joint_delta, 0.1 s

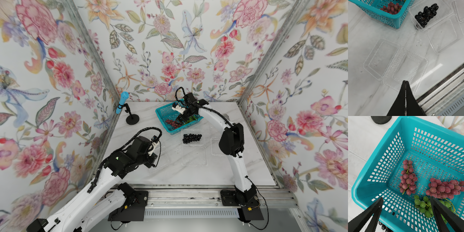R joints 29 135 128 -55 -17 -25, 474 16 127, 25 47 -84, 85 -52 -4, 89. L joints -33 49 46 -52 0 1, 190 177 154, 45 -30 -84, -56 -83 0, 0. Camera -58 59 797, 64 0 -77, 0 -100 0

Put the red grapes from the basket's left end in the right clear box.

R511526548486545524502
